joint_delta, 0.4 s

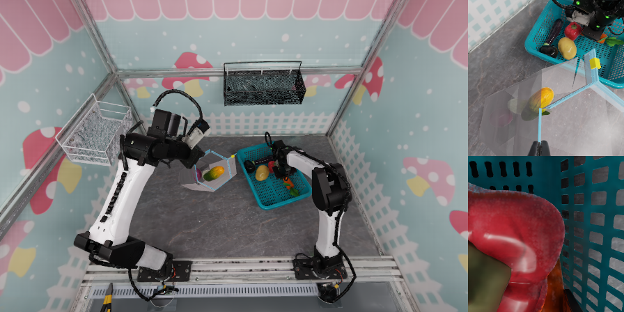R joints 16 118 87 -48 16 -1, 422 -233 37, 24 -23 -94, 23 -93 28, 25. L joints -20 84 110 -75 17 23, 303 143 358, 48 -49 -73, -74 -67 -4, 1. Camera -132 34 876, 63 -1 -77, -1 -100 0

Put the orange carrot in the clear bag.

R514480731226497526490 L500500500500500500499
